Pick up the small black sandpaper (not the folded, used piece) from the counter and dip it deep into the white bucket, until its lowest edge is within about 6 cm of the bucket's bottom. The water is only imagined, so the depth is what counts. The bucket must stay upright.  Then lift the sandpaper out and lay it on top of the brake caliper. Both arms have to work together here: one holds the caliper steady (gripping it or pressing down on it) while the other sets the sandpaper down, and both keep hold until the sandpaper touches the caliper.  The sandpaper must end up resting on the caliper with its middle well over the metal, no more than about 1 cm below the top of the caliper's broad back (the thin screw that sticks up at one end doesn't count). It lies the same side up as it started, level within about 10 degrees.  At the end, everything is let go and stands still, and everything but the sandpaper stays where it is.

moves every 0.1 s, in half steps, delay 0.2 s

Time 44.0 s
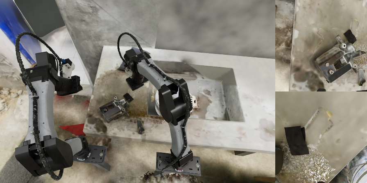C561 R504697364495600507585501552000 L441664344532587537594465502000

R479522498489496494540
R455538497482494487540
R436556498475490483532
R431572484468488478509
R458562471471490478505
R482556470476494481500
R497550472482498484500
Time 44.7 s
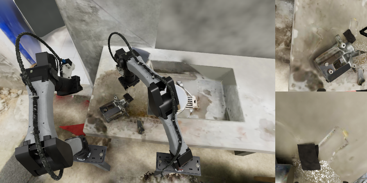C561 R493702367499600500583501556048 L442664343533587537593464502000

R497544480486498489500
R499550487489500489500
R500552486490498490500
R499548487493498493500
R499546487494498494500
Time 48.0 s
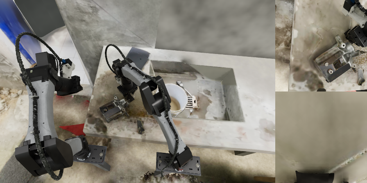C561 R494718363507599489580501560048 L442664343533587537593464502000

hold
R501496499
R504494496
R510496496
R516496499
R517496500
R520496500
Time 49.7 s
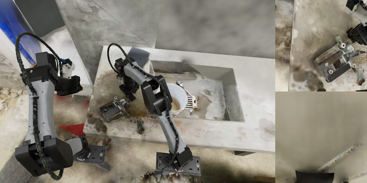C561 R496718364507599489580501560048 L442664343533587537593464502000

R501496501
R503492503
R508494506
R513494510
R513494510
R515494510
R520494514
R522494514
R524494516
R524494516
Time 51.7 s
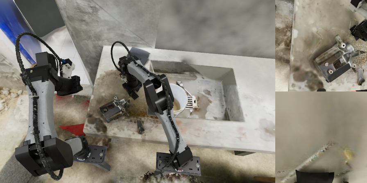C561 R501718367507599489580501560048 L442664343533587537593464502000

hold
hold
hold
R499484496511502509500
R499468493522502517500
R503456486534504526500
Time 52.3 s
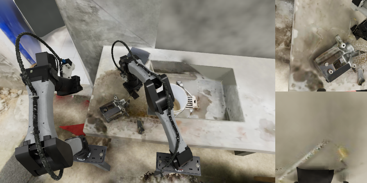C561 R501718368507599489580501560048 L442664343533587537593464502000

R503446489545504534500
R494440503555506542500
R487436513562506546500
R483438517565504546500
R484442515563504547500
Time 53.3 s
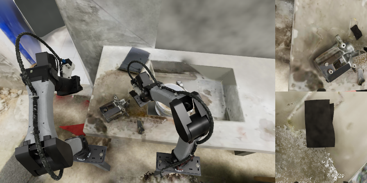C561 R511711351478592532582500557048 L442664343533587537593464502000

R476440532538502530500
R473448538528502523500
R479458527521502519500
R483464520517500514500
R484468515514500514500
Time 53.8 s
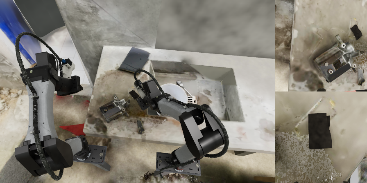C561 R511707352469583546583499556048 L442664343533587537593464502000

R487472510511500511500
R491478508508500509500
R496488504506500506500
hold
hold
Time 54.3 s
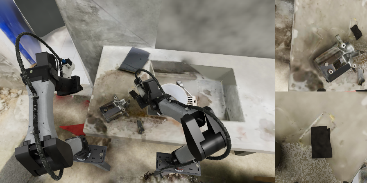C561 R509703354464578551583501556048 L442664343533587537593464502000

hold
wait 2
R491516514500498497500
R481532530500496497500
R474548542500494497500
R470550546500492497500
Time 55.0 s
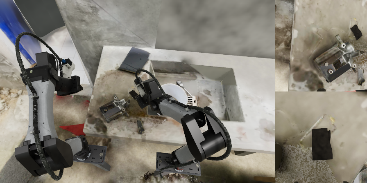C561 R509703354464578552583501556048 L442664343533587537593464502000

R471528542503492500500
R471516539506492500500
R474512537506492500500
R477518531504492499500
R481522524501492499500
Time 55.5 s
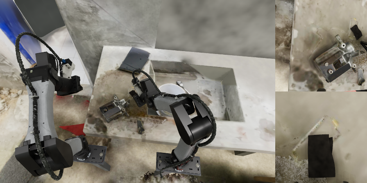C561 R506712360463579549582502558048 L442664343533587537593464502000

R484518518501494499500
R486516517501494499500
R487516515
R487520515
R489522514
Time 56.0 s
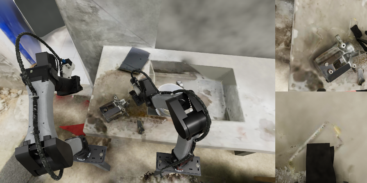C561 R504715362462579549581502559048 L442664343533587537593464502000

R487518513
R489512511
R489506511
R490506510
R491508508
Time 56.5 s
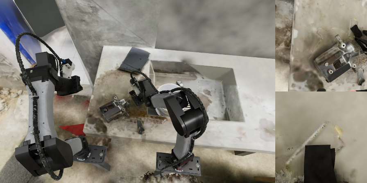C561 R503717363462579549580502559048 L442664343533587537593464502000

R491508508
R491506506
R494504503
hold
hold
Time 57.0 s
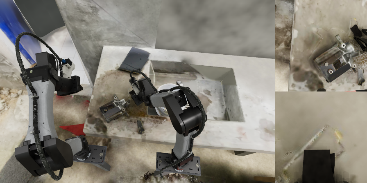C561 R503717364462579549580501560048 L442664343533587537593464502000

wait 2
R499504496
R497508497
R497508497
R499506496
R500506494
R499506493
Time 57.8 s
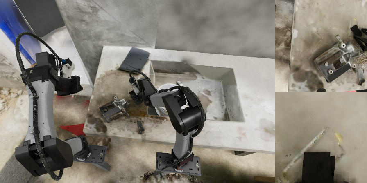C561 R502718365462578549580501561048 L442664343533587537593464502000

R499506493
R499506493
R500506494
R500506494
R501506496
R503506494
R503506494
R504506496
R504506496
R504506496
R504506496
R503506494
R503506494
R503506494
R503504494
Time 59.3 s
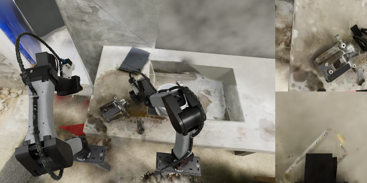C561 R502718365461578550579501561048 L442664343533587537593464502000

R503504494
R503506494
R503504494
R501504496
R503504494
R501504496
R501504496499500499495
R501504496499500499495
R501504496499500499490
R503504497499500499490
R504504496499500499490
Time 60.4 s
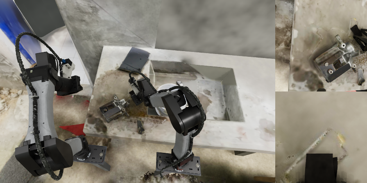C561 R502718365461578550579501561042 L442664343533587537593464502000

R504504496499500499490
R504504496499500499490
R504504496499502499490
R504504496499502499495
R504504496499502499495
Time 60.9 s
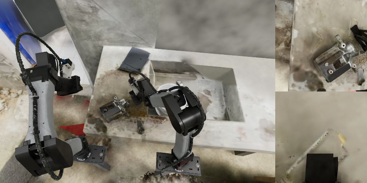C561 R501718365461578550579501561033 L442664343533587537593464502000

R504504496499500499495
R506504497499500499505
R506504497
R504504496
R504504496
R504504496
R504504496
R504504496
R506474497 L506512494500502497500
R506444497 L510522490500504494500
R504414499 L517532486500504492500
R499414507 L517530486499506493500
R507394524508502503500 L519530487500506492500
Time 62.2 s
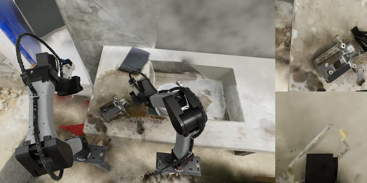C561 R503717362463580546579502561032 L442665343533587537593464502000

R519380531511504506500 L519530487502508490500
R534368531513506504500 L523538483500508489500
R558382533511508503500 L524538482500510489500
R572406530507508501500 L526538483502510487500
R580432522501506499500 L526538483502510487500
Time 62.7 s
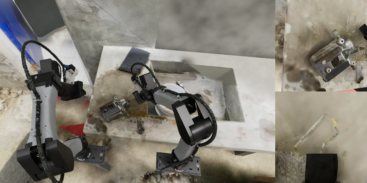C561 R509705360468585542581502558032 L445671340539585535591459501000

R556444520 L521528487502510490500
R554440520507500501500 L520526489503510492500
R558432525510500502500 L521528487504510490500
R572426530510504502500 L524538482503510489500
R555426533514502503500 L520530483502508490500
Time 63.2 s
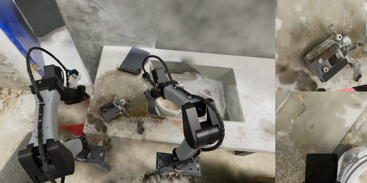C561 R524704358475590535585504553032 L448676339544583534589454498000

R555432530513500502500 L520528486502508490500
R559436526511500500500 L521530487503510489500
R572436528511502500500 L524534482503510489500
R561438530514500500500 L520530483502510490500
R551440529514498500500 L520524486503508492500
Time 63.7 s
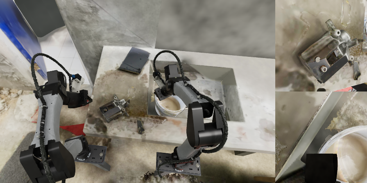C561 R538702357480593530588504548032 L450681336549581532586450496000

R541442530514498500500 L517520489503508492500
R541444533514498500500 L517522486501508493500
R538448533514498500500 L516520487501508493500
R531454531514498500500 L516518487501508493500
R525458531514498503500 L514516489501506493500
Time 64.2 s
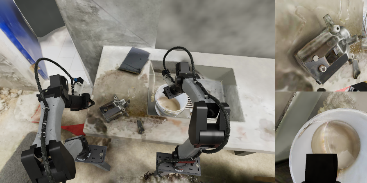C561 R549699356483595527589503545032 L452685335552579532585447494000

R521462533514498503500 L513516487501506493500
R519462534516500502500 L513514487500506494500
R521462536516500502500 L513514487500506494500
R521462536516500502500 L513514487500506494500
R519462537516500502500 L513514487500506494500
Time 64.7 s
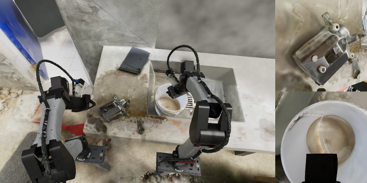C561 R553698356484596525590504544032 L453687334554578531584446493000

R514462537517498500500 L511512486500506494500
R508464537518498502500 L510510487501506496500
R507464538518498502500 L510510487500504497500
R507464538518498502500 L510510487
R507464538518498502500 L509510489
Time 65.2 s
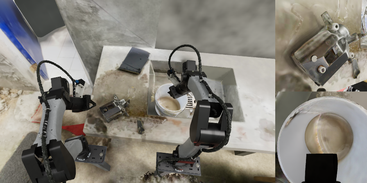C561 R555698355484596524590504544032 L453687334554578532583445493000

R505468534516498502500 L510508490
R501478524513500502500 L506504494
R498486516508500503500 L506502497
R500492508 L501500499
R500494506
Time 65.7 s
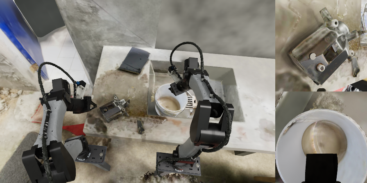C561 R556694359484594529590502544032 L454688333556577531582444492000

R500494503
R500496503
R500496500
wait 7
R501526496 L506512503
R502558490 L511524506
R502584484 L515532510
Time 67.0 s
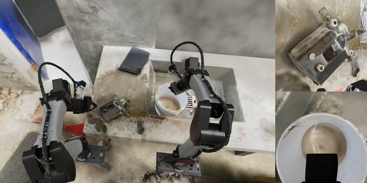C561 R556694360483593531590502544033 L455688333556577531582444491000

R503602483 L515534516
R504604493 L513534521
R503606500 L510536521
R501614499 L507536521500494503500
R501614499 L503536523500494503500
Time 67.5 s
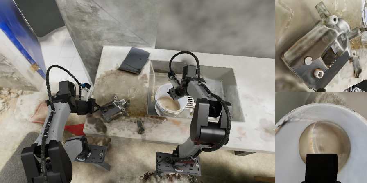C561 R556706358483593532590501544033 L459694333558576529581443489000

R501592499 L498530521501494504500
R500584497 L494528517501492504500
R500576497 L493526513501494504500
R500584492 L490528510500494506500
R500590486 L490530507499494504500
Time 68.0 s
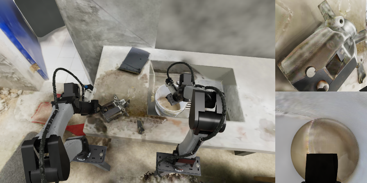C561 R556721359483593533590501544033 L461700334558576529581442489000

R500572483494498500500 L489522508500494506500
R500564486 L489522508500494506500
R500560486 L489522506500496506500
R499564484494500500500 L489526503497496506500
R497558475492500500500 L489528500496496504500
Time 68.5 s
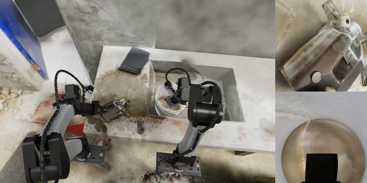C561 R556731361484593534590500544033 L461702335559575530581442488000

R497554475492500500500 L486530497494496506500
R497548477492500500500 L486532494493496507500
R497552477490500501500 L486536491493496510500
R497554475489500500500 L485538490491496511500
R497550477490500501500 L483540489490496510500
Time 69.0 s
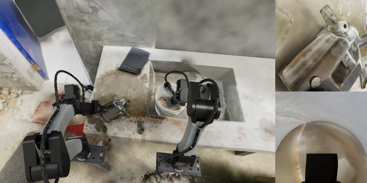C561 R556736362484592535590499544033 L461702336561573532579440487000

R499548479492500500500 L482542487489496511500
R497542480492500500500 L483542486489496511500
R497538477492500500500 L482538487490494513500
R497532477492500500500 L482538487489494514500
R497530477492500500500 L482540484487494513500
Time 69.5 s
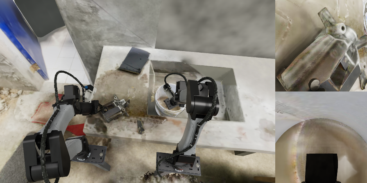C561 R556739362484592535590499544033 L461702337562571533578439485000

R497532475490500501500 L482542484486494514500
R497532475489500500500 L482540484486494514500
R497528475490500501500 L482540484486494514500
R497518480494500500500 L480540486486494514500
R499508487 L480540486486494514500
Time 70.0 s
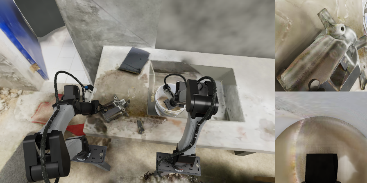C561 R556742361483593533590500544033 L461702337562571533578439485000

R500504494 L480540486487494513500
L482540484489494514500
L482540484489494514500
L482540484486494514500
L480542483486494514500
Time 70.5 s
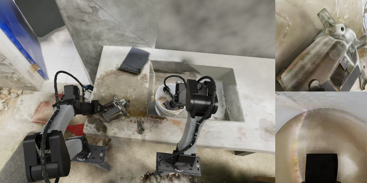C561 R556743359483593532590501544033 L461702337562571534578439485000

R500472503 L480542483486494514500
R501444507 L480540483486494514500
R501418507 L480542483486494514500
R503392511 L480542483486494514500
R501372513 L480542483486494514500
R500364508 L480542483486494514500
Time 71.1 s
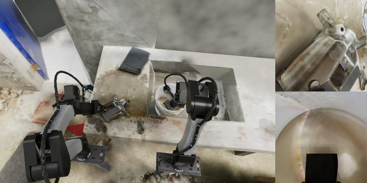C561 R556738359483594530590502544033 L461702337562571534578439485000

R500352500 L480542483486494514500
R500344494 L480542483486494514500
R496338487494500500500 L480540483486494514500
R493338479492500500500 L480540483486494514500
R471374462493500501500 L480540483486494514500
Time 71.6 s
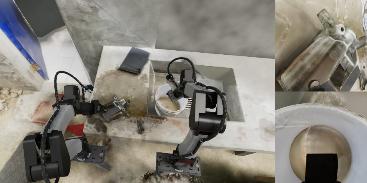C561 R557713363484592534590499544033 L461702337562571534578439485000

R448408447494500503500 L480542483486494514500
R429436436496500504500 L480542483486494514500
R423458438499502504500 L480542483486494514500
R424474440501506504500 L480540483486494514500
R424484443504508504500 L480542483486494514500
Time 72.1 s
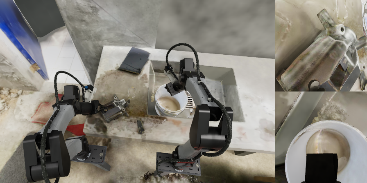C561 R549692359482592535589500546033 L461702337562571534578439485000

R445484461506508503500 L480542483486494514500
R447478471511510503500 L480542483486494514500
R444476477516510504500 L480540483486494514500
R430476468516510504500 L480540483486494514500
R445474478516508504500 L480542483486494514500
